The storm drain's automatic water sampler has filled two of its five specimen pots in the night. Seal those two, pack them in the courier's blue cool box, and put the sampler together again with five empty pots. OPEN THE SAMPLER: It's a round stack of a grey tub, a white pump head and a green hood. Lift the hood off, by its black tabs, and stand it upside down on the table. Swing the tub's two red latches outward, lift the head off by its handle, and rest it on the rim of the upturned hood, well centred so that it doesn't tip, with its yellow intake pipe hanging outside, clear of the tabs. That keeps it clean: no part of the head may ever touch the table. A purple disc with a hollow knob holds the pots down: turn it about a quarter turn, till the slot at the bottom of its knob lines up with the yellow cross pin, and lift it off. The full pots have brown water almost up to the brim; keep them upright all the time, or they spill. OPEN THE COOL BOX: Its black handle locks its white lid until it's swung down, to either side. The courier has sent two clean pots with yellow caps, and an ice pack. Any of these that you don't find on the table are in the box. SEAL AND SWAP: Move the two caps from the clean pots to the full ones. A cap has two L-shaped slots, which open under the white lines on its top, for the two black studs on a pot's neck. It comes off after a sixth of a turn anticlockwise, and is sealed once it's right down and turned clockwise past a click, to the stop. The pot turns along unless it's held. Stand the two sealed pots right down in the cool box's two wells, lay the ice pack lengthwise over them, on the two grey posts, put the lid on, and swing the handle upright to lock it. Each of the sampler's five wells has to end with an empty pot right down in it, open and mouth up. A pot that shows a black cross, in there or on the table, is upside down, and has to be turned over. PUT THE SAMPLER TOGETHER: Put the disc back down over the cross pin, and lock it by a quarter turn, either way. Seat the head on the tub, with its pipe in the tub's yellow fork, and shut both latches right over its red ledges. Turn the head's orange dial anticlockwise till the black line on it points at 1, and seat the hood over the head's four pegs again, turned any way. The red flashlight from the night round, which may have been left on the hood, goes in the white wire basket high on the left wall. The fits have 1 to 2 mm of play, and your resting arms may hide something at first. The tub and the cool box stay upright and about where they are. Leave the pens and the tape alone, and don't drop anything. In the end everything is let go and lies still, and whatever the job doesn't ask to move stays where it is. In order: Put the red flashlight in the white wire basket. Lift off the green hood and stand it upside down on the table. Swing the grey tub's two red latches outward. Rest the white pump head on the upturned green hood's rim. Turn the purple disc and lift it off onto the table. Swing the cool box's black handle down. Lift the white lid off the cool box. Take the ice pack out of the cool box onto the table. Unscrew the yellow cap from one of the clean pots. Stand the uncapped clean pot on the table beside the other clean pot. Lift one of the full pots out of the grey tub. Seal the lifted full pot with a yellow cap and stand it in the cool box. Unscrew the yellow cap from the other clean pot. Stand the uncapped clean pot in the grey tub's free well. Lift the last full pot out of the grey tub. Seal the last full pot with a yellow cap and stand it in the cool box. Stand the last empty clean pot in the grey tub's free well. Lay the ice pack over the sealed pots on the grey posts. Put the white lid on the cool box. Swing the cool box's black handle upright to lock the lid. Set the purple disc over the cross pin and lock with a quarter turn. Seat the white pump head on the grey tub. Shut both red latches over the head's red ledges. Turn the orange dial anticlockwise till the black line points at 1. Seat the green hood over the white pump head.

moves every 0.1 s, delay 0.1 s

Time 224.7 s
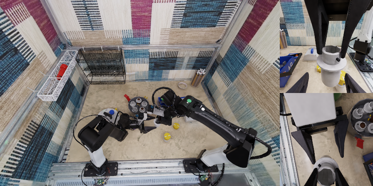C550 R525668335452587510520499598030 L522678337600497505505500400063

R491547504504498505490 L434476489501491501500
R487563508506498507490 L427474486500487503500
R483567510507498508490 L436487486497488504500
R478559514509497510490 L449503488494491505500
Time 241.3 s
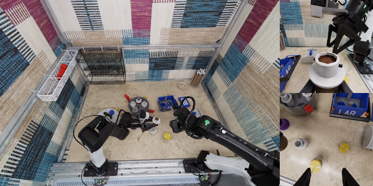C550 R553678335482584551596503529053 L526676336600496502502501400036

R519558537507509505500
R513547535507507505505
R509538532507505505505
R503526527506503504500
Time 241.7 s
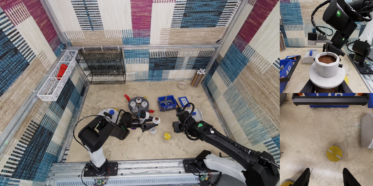C550 R563699342489584553599503516057 L526676336600496502502501400036

R503521523506502503500
R501515517505501502500
R502513513503500502500
R501510508
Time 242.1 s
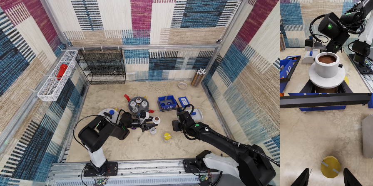C550 R564706348489581557599504512058 L526676336600496502502502400036

R501508506
R500508502
R501508501
R502508499
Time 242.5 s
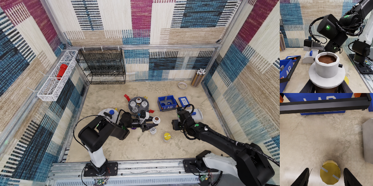C550 R564706350488580559599506512058 L526676336600496502502502400036

R502508499
R502508498
R502508498
R502507498
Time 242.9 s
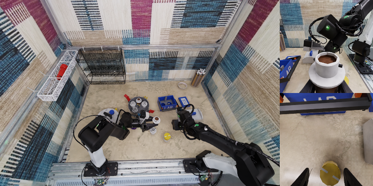C550 R564707350488580559599506513058 L526676336600496502502502400036

R501504499
hold
hold
hold
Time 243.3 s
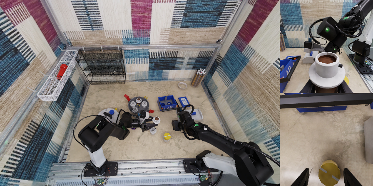C550 R565708350488581558599505513058 L526676336600496502502502400036

hold
R501504499499501499500
R501508498497501498500
R503515496495501497500
R504519494493501495500
R504517494494501496500
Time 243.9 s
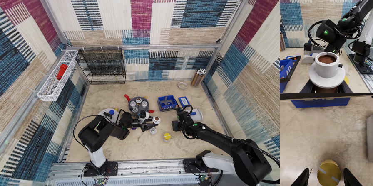C550 R565711349490583555599504513058 L526676336600496502502502400036

R504514495495502496500
R504508497497502497500
R503506498498502498500
R503503499499502498496
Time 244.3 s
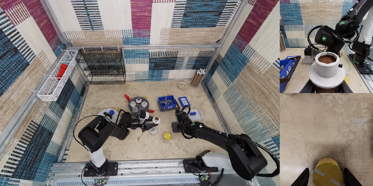C550 R566716348492587549599502513058 L526675336600496502502502400036

R502501500
R502500500
R502500500
R502499500
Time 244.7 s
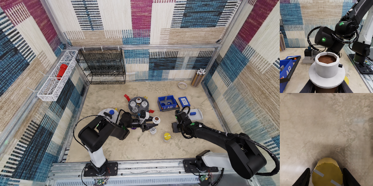C550 R566716347493587549599501513055 L526675336600496502502502400036

R502499500
R502499500500502499488
R501499500500501500488
R500499500500500500478
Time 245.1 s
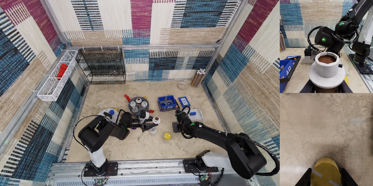C550 R567716348494587549599500511046 L526675336600496502502502400036

R500498499500500500484
R500497499500500500485
R500496500500500500485
R499488502503500501485
R498480504506500503490
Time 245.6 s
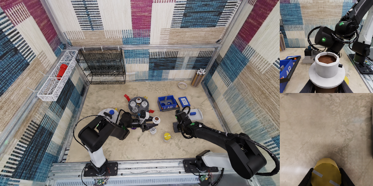C550 R567716347495587549599500511042 L526675336600496502502502400036

R494467506509496505490
R490457507512492506490
R479440497509474503490
R469426486507457500490
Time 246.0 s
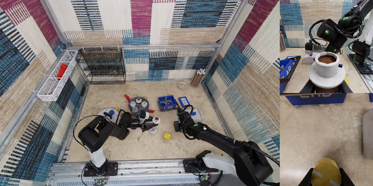C550 R566708348490583556599503514042 L526675336600496502502502400036

R461417476504444497490
R460419466502437494490
R460427458499433491490
R461431453498432490490
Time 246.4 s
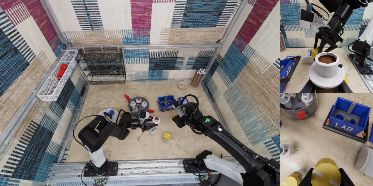C550 R556679347466577554582497556042 L526675336600496502502502400036

R461434451497431490490
R463434449497431491490
R458454457497434492490
R453475466497438493490
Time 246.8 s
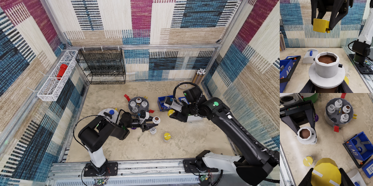C550 R543653339448581528533488594042 L526675336600496502502502400036

R456503477496450494490
R461516488496461496490
R472517493497473500490
R478511495499481503490
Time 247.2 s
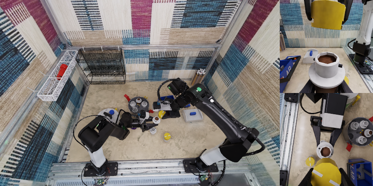C550 R529654336450586501486491599042 L526675336600496502502502400036

R485506495499487504490
R489504494500491505490
R491504494499494505490
R493505494498495504490
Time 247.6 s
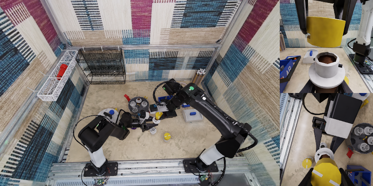C550 R526657337451587497476490597042 L526675336600496502502502400036

R493501494498495505490
R494498493498496505490
R494498493498496505490
R495498492497496504490
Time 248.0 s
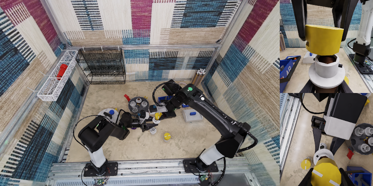C550 R526659337451587497476490596042 L526675336600496502502502400036

R495497492497496504490
R495497492497496504490
R496498493498497504490
R498498495498498502490
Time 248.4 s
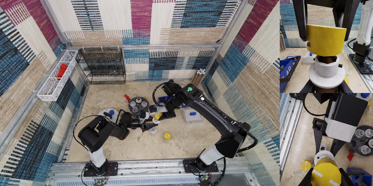C550 R525659336449586495474490596042 L526675336600496502502502400036

R499499496
R499497498
R500498499
R501498499
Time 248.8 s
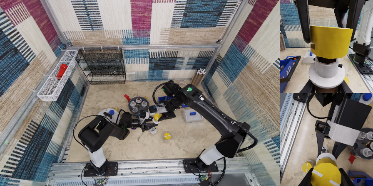C550 R524659335448585493473492596042 L526675336600496502502502400036

R501498500
hold
R501498500
R500498501
R500498501
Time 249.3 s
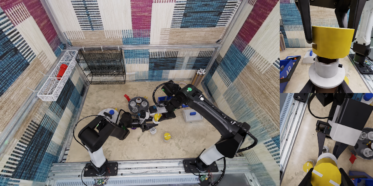C550 R525659335448585492473492596042 L526675336600496502502502400036

R500498501
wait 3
R500504502500500499490
R499508503498500498490
R498512504497500497490
R497517505496500496490
R496520506495500496490
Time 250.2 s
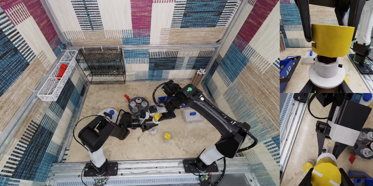C550 R524659335448585492473492596042 L526675336600496502502502400036

R496521506495500495490
R499521504495501498490
R501521501496501500490
R502518501496501500490
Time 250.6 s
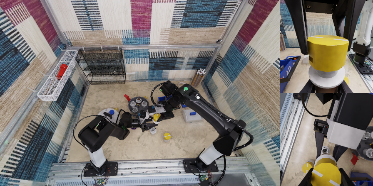C550 R524662336450586489472496596042 L526676336600496502502501400036

R501511500
R500508499 L500496500502500498490
R500508499 L500495500502500498490
R500508499497505501490 L500496500
R500507500497510501490 L500496500
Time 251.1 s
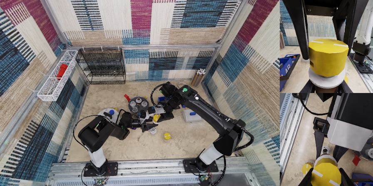C550 R524664336450586489473496596042 L527677336600497502502500400036

R500507500497518500490 L500496500
R500506501497524499490
R501504502497533499490
R501505503497540498490 L500502500
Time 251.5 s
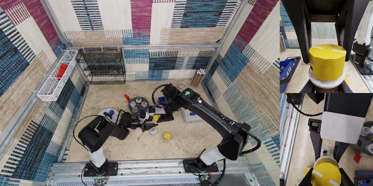C550 R524664336446584496488496599042 L527675336600495502502503400036

R501505504496547498490 L500503501
R501505505495552499490 L499504502
R500504508496554500490 L499503504
R500504508496553501490 L499504504
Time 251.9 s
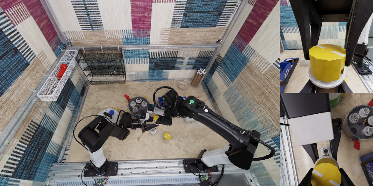C550 R524664335450585517527497596042 L527674335600494499500504400036

R501504508496548501490 L499504504
R501504508497543502490 L499504503
R501504507498535502490 L499504503
R500503506499530502490 L499504503
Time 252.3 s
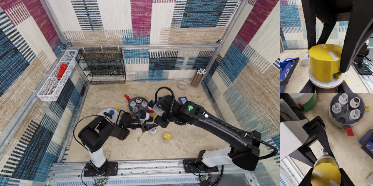C550 R524664335461586534564499577042 L527674335600494500500503400036

R500504506499521502490 L499504502
R500504506499513501490 L500504502
R500504505499508500490 L500504502
R499504504500506499490 L500504501
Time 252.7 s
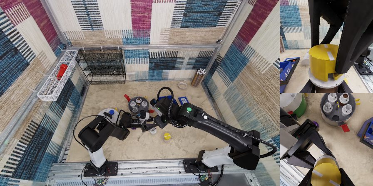C550 R524664336466585539576501564042 L527674335600494501501503400036

R499503504500505499490 L500503501
R499503503500504499490 L499503501
R499502503500503500490 L499502501
R499501503
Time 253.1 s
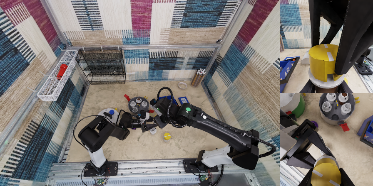C550 R524665336467586539578501563042 L527675335600495501501502400036

R499500503
R499500503
R499500503
R499499503
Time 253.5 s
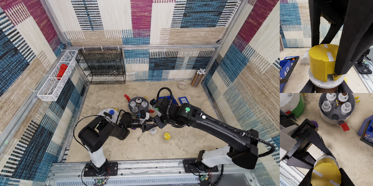C550 R524665336467586539578501562042 L527676335600496500500502400036

R499499503
R499499503
R499499503
R499499503
R499499502
R499499502
R499499502
R499499502
R499499502
R499499502
R499499502
R500499502
R499499502
R499499502
R499499502
R500499502 L500499501501499500507
R499499502
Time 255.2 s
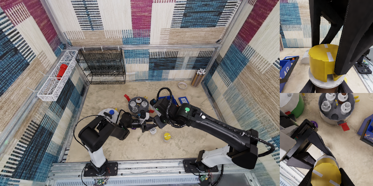C550 R524665336468586539579502561042 L527676335600496500500501400036

L500499500501500500509
R500501497500497499490 L500501497
R500501495499495498490 L500501494500503501527
R501502494499494498490 L499502493500504501527
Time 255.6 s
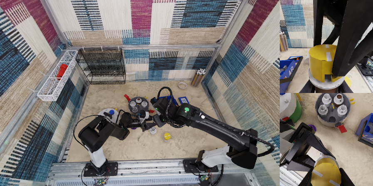C550 R523664338468584543582502557042 L526675338600495506506502400043

R501502494499494497490 L489503490500506501515
R502502494499494497490 L479504489500506501500
R508499504499492497490 L461502486500504502500
R515495513499490497490 L450498480500504502500
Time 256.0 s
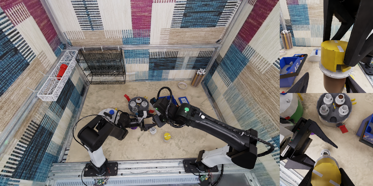C550 R523664337467585542581502559042 L522676340599496511511501401063

R529488534500484497490 L435490476501498502500
R536480549500477498490 L427489474500493503500
R540476558501471498490 L437493473498494504500
R538477556500465497490 L451498475496497505500
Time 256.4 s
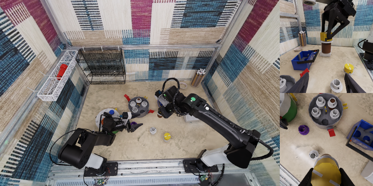C550 R534660352466585539576501565042 L498670339596494527528506404063

R531488549499462497490 L470509478492502505500
R526498544497463497490 L479517479489504505500
R515519538496467498490 L488519480488506504500
R507534536495471499490 L493517481489507503500
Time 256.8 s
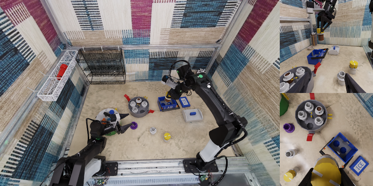C550 R547656376460586532557496582042 L484667338592496539539509408063

R498550533495477500490 L498514482491509502500
R493557536497482502490 L501513483492509502500
R491554527498487503490 L503512483493509501500
R492547521501491503490 L505510484495509501500
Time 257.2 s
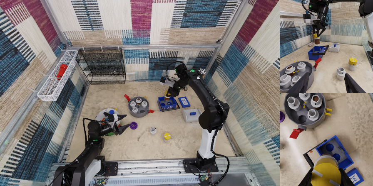C550 R549673390458589519540500592042 L481668337591499540540505409063

R494541510501494503490 L506509485496509501500
R495540503501496503490 L506509485496509501500
R495536501500497504490 L506509485496509501500
R496529501500498504490 L505507486497509500500
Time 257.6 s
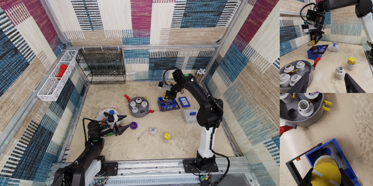C550 R548687393457589517535500594042 L481669336592500539539504408063

R496517502501499504490 L504504489498507500500
R496513501501499504490 L503502493499505500500
R497511498499499503490 L502500497
R497508496498499503490
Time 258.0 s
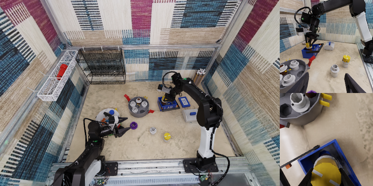C550 R548694394456588518535498594042 L482670333594501533533502406063

R497504496498499503490
R498505494497499503490
R498505493496499503490
R498505492496499502490
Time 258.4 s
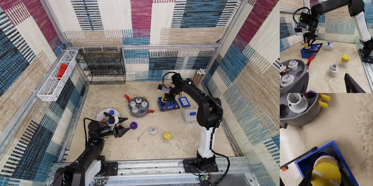C550 R547694396456587520535496594042 L483671333595501532532501405063

R498504492496499502490 L499499501
R499504492496499502490 L499499501
R499503494497499501490
R500503495
